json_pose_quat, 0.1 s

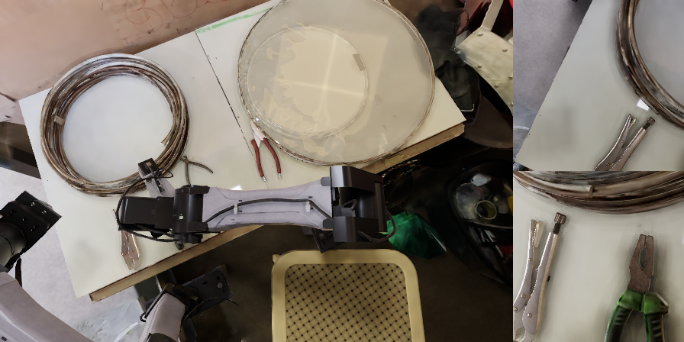R 212 177 120, 32 36 -88, 13 -93 -33, 36. L 260 373 257, 41 18 -90, 42 -91 0, 80. Camera 70 10 796, 19 -9 -98, -42 -91 0
{"right": {"position": [0.212, 0.177, 0.120], "rotation": [0.178, -0.968, -0.036, -0.174], "gripper": 0.036}, "left": {"position": [0.260, 0.373, 0.257], "rotation": [0.047, -0.951, -0.210, -0.224], "gripper": 0.080}}

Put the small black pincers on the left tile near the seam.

{"right": {"position": [0.238, 0.135, 0.118], "rotation": [0.145, -0.961, -0.081, -0.220]}, "left": {"rotation": [0.046, -0.950, -0.210, -0.225]}}
